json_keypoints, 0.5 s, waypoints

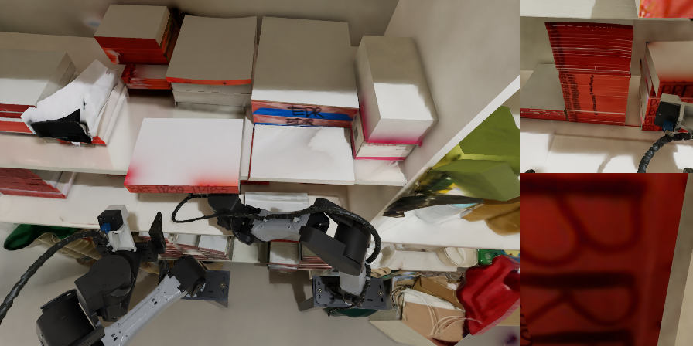R 316 142 205, 99 10 -6, 6 2 100, 34. L 95 306 312, 96 9 -28, 9 -100 0, 82. Camera -96 39 887, 48 1 -87, 5 -100 1
{"right": {"points": [196.6, 129.3, 212.2, 314.2, 141.1, 178.1, 317.3, 142.0, 232.4]}, "left": {"points": [-19.5, 294.9, 345.3, 99.9, 254.8, 311.6, 90.4, 356.3, 311.5]}}

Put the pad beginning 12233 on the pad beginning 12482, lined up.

{"right": {"points": [196.5, 127.8, 202.3, 315.0, 138.4, 183.8, 316.4, 139.3, 203.7]}, "left": {"points": [-19.5, 294.9, 345.2, 100.0, 254.6, 311.8, 90.4, 356.6, 311.5]}}
